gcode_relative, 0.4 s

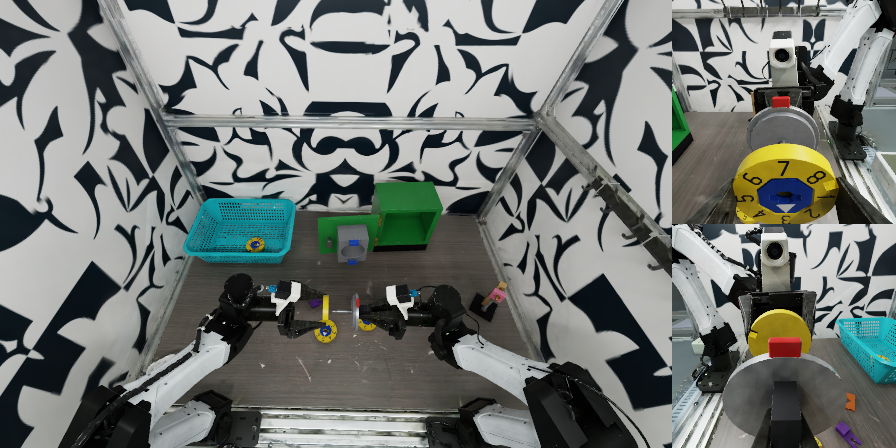R 212 -39 235, 0 100 0, 100 0 -3, 14. L 208 61 256, 2 -100 -2, -100 -2 -2, 67. Camera -60 27 873, 65 0 -76, 2 -100 1

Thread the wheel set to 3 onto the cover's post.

T1 G91 G1 X-0.4 Y-0.1 Z-1.0 A-0.1 B0.1 C0.0 S0.0
T2 G91 G1 X0.1 Y0.5 Z-0.1 A0.0 B0.2 C-0.2 S60.3
